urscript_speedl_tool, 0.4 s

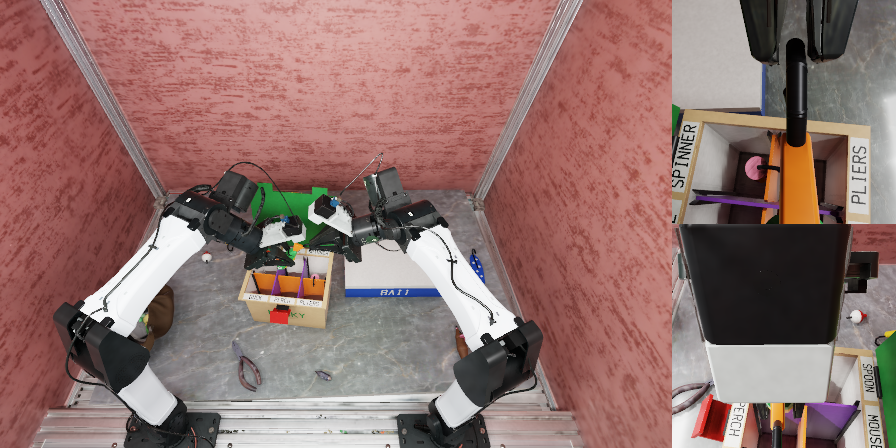R -37 563 407, -89 46 2, 0 -5 100, 3. L -99 623 409, 69 72 2, -1 3 -100, 15. Camera 892, 1 77 63, 100 -1 0

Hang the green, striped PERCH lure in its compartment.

speedl(in_tool([0.002, 0.002, -0.001, -0.01, 0.00, -0.01]), a=5) # right
rq_move(255) # right
speedl(in_tool([-0.004, 0.007, -0.086, 0.08, -0.05, 0.03]), a=5) # left
rq_move(147) # left
